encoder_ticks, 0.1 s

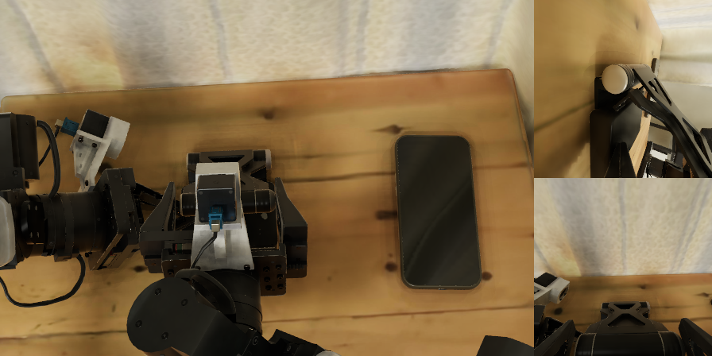R joints 58 106 44 34 56 24, 333 43 109, 96 -2 -26, -2 -100 0, 94. L joints 1 114 51 -7 63 -20, 345 88 30, 17 -89 -43, 6 -42 90, 0. Camera 55 23 807, 39 -2 -92, -6 -100 0
2710,3254,2544,2432,2689,2323,94,2063,3350,2627,1963,2769,1816,0

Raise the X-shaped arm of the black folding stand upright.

2710,3269,2541,2433,2687,2327,95,2062,3355,2624,1948,2727,1818,0
